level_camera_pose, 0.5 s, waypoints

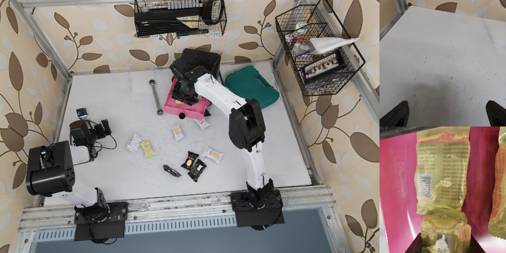R -46 816 611, -23 92 32, 91 32 -25, 40. L -436 899 534, -13 52 85, 97 -11 21, 90. Camera 969, -1 87 50, 100 1 0
R489704403477592532591532475040 L391725383487552585597489521090

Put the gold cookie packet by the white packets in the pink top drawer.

R490703401474591532591534476050
